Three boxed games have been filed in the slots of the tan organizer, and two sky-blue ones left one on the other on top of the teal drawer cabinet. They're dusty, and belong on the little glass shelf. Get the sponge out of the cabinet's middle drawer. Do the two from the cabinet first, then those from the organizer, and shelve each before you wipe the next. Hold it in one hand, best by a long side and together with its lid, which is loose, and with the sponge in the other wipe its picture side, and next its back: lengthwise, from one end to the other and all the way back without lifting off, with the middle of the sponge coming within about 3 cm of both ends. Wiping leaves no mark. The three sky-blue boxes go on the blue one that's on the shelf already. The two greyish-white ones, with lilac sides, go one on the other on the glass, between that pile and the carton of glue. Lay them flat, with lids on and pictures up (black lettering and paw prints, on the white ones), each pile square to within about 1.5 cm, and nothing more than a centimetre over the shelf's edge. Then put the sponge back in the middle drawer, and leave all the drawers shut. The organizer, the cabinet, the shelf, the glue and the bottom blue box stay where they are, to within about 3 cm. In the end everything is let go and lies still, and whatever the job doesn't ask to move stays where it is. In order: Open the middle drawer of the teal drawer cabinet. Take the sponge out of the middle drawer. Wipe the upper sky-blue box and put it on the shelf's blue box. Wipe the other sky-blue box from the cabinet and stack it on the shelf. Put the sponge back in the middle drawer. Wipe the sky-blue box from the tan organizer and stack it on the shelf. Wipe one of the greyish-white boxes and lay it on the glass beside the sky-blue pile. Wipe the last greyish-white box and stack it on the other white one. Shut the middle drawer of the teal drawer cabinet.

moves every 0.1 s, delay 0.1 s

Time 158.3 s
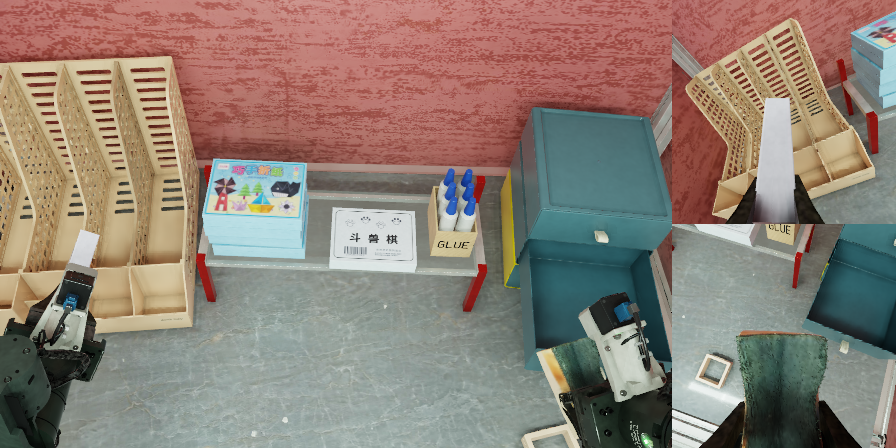C554 R569660312482583553595501530048 L427669344495523597587548493023

L558488467524520528490
L557489474525519528490
L557491483526520528490
L560489488528523527490
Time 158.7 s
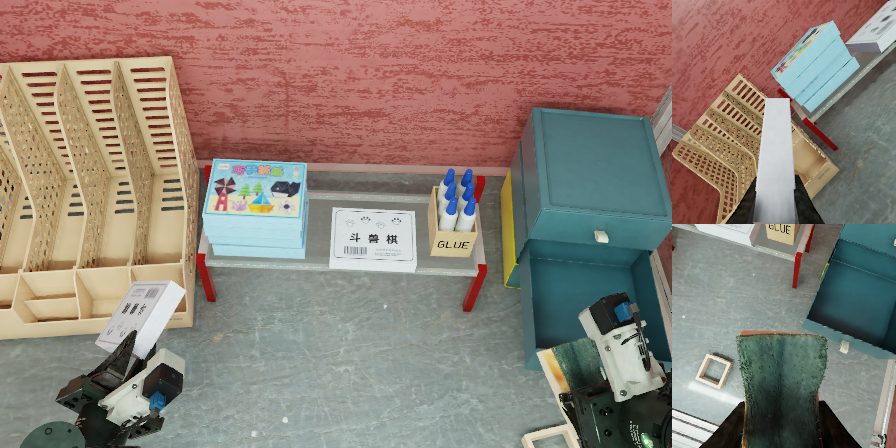C554 R569660312482583553595501530048 L449673332520510598566572479023

R478503510500499498500 L561488494530524525490
R455506520500498496500 L562488497531526524490
R437504528501499496500 L563485499532528522490
R438499533503506497500 L564478500533529520490
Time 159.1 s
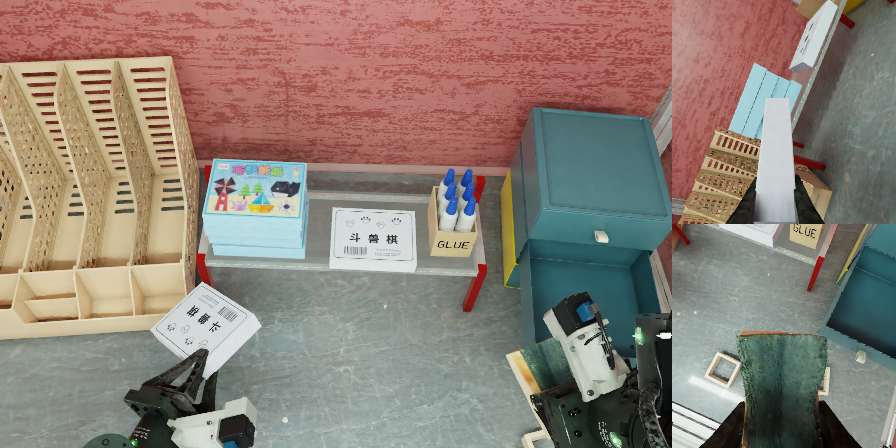C554 R559661313478583551592500539048 L467684332541509591532592476023

R441499537503510498500 L566480500531530519490
R440496537505511499500 L568483500530531520490
R439495535505510500500 L550477497525524512490
R438495533505508500500 L530475494519516505490
